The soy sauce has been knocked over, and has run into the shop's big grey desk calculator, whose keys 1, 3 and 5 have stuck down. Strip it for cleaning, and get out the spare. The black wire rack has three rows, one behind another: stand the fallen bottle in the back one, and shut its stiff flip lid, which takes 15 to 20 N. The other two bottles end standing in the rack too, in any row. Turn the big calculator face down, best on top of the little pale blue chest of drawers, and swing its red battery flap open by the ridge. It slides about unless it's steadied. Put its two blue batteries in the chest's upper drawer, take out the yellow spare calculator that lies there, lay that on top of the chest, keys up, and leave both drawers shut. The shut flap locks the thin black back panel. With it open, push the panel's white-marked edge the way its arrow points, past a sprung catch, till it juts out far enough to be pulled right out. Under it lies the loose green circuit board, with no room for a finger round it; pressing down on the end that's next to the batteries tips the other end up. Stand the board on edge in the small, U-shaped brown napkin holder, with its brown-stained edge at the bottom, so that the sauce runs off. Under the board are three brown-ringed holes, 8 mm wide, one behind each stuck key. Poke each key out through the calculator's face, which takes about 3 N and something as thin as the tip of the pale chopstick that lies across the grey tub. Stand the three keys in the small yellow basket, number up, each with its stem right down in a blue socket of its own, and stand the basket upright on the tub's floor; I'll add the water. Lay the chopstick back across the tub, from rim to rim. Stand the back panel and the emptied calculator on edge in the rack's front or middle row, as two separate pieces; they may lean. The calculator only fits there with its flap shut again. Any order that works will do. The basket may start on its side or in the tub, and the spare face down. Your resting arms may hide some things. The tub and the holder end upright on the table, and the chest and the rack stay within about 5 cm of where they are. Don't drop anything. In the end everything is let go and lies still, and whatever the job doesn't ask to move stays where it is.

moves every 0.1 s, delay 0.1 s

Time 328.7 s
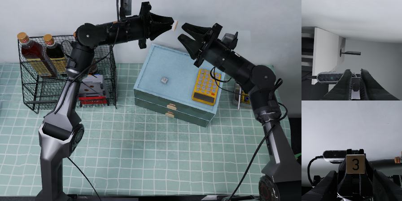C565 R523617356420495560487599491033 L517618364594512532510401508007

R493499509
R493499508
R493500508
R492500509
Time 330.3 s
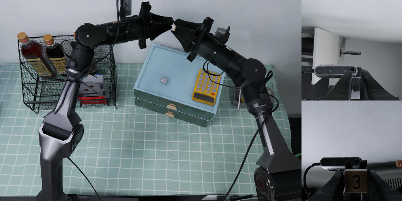C565 R519617361421495561487599491020 L517618364594512532510401508007

R500499500500500500492
R500499500500500500492
R500500500500500500492
hold
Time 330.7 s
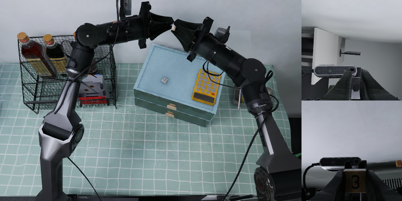C565 R519617361421495561488599491019 L517618364594512532510401508007

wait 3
L500500500500500500514
L500500500500500500514
L500500500500500500508
hold
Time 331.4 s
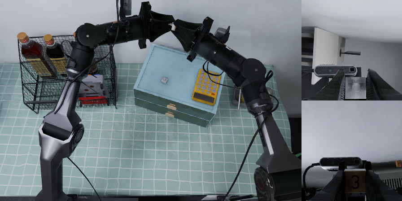C565 R519617361421495561488599491019 L517618364594512532510401508019

L488508496501500504500
L476516492501499508500
L478512493502499506500
R515502492502502495490 L489518498503499509500
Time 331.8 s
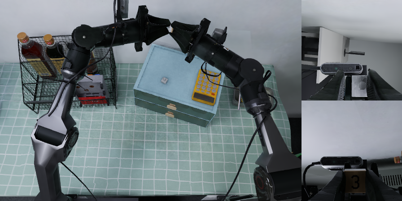C565 R517618360419496558488599490019 L513620362593516532514401508020

R529507485503504490490 L499529503503498513500
R533510478503503486490 L503537505502498515500
R528519473501500483490 L505538504504498516500
R524527472499498482490 L508534502505499516500
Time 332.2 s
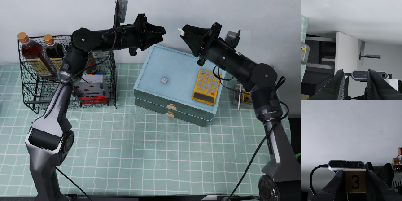C565 R526619357422502563497600494019 L511630363590527533527404506020

R522530474497498483490 L508529502506499515500
R522534482496499482490 L507528502507498516500
R523538489496500481490 L506532503507498517500
R519535493496500483490 L505529504506499515500
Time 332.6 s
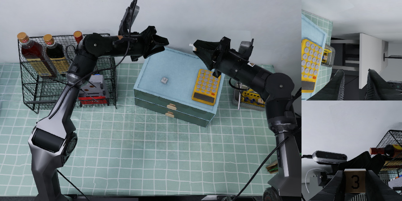C565 R535626350424517563516598493019 L514641363584542534544410502020

R518536500495500484490 L504526503507499514500
R518538506495499483490 L503525503507500514500
R518539511495499483490 L503527503507500514500
R520541514494499483490 L502525503508500514500
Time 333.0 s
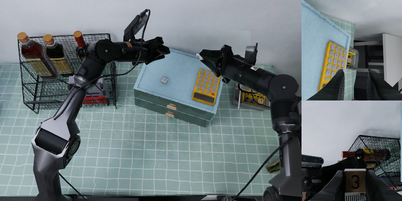C565 R541637351430533563533594489019 L515650362577553536558419496020

R522540514494499483490 L502525503508500514500
R523540514494499483490 L502523503508501514500
R516529508496499488490 L501513503506501510500
R517529507495499488490 L501512503506501510500
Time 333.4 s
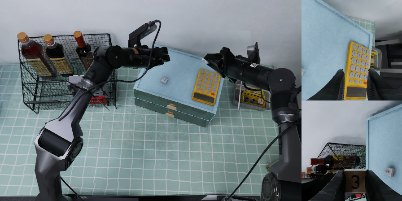C565 R549648356437548561549586483019 L515658362568562538570429490020

R520531508495498487490 L501516503507501511500
R525536510493498485490 L502520502508502513500
R518529506494498489490 L502515502506501509500
R520529505494498488490 L501514502506502509500
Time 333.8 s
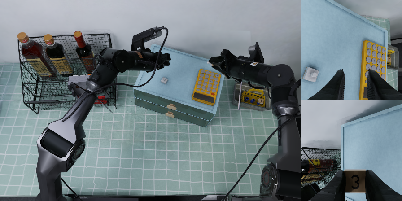C565 R555657360444558559559578480019 L515664362561568540578439485020

R523531504494498487490 L501514503507502510500
R528535506493498485490 L501517503509503513500
R521528503494499489490 L502513503507502510500
R522528502494498489490 L501513503507502510500
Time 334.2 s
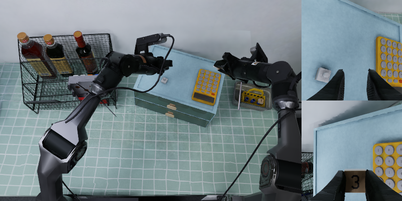C565 R563666362452568555569568476019 L515668361555572542584449479020

R525529502493498488490 L501513503507502510500
R530533503492498486490 L501515503509503512500
R523527501493498489490 L502511503507503509500
R524527499493498489490 L502511503507503509500
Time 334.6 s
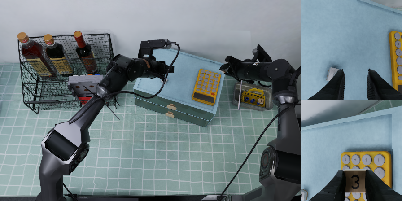C565 R570674364460577551577558473019 L515672361547576545588461473020

R527528499493497488490 L502510503508504510500
R533532499492497486490 L502513502509504511500
R525525498493498489490 L502510502507503509500
R526525496492498489490 L502509502507504509500
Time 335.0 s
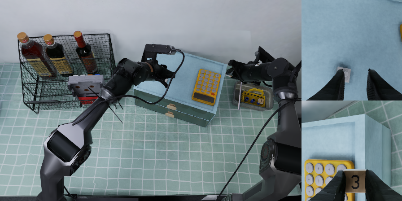C565 R579682365470584545584546471019 L515676360541578547590473467020

R528526496492498489490 L502507503508504509500
R534530496491497487490 L503509502509505511500
R527524495492498490490 L503507502508504508500
R527523494491498489490 L503506502508505508500
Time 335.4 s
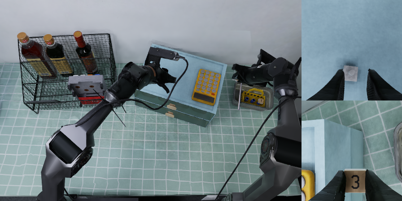C565 R588690365479590539589534469019 L514679360535579550591484461020

R530524493491497488490 L503506502508505509500
R535527493490497487490 L504506502509506511500
R528522493492498490490 L504504502508505508500
R528522492491498491490 L504503503505503504500
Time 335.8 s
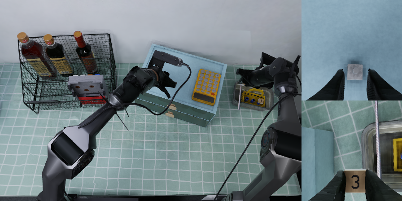C565 R597697364489594531593521469019 L514681360530579554589497455020

R531524491490497490490 L503501503503501501500
R536527490489497488490 L503499503
R531532490490498489490 L503499503
R522533491493498492490 L504499503
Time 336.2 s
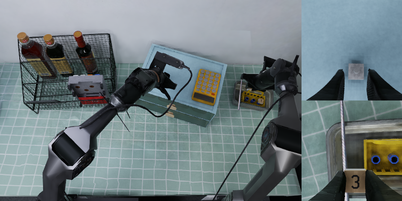C565 R606704363499597523595508470019 L514682360529579555589500454020

R515530494495498494490 L503500502
R510524496497499496490 L503500501
R506521496497499498490
R504519496
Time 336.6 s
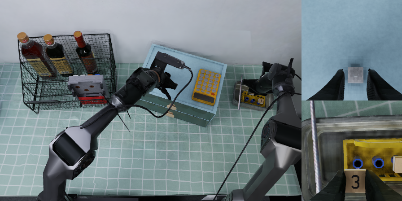C565 R611712362504598519596502471019 L515682360529578556588501453020

R503518496
R502517496
R501516496
R501515496
